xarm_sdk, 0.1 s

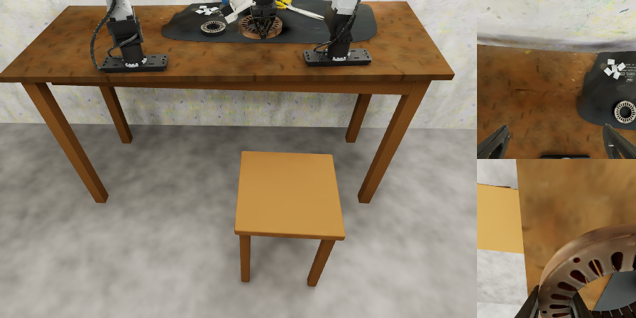R -8 -78 102, 0 -2 -100, 100 4 0, 28. L 273 355 312, 46 -2 -89, 2 -100 3, 93. Camera -881 0 539, 67 0 -75, -2 -100 -2
right.set_servo_cartesian([-8.4, -77.9, 101.6, 180.0, 1.2, 92.5])
right.set_gripper_position(258)
left.set_servo_cartesian([273.4, 354.8, 312.4, 178.3, -27.6, 1.7])
left.set_gripper_position(850)

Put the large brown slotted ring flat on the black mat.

right.set_servo_cartesian([19.6, -81.8, 104.4, 180.4, 1.1, 85.1])
right.set_gripper_position(0)
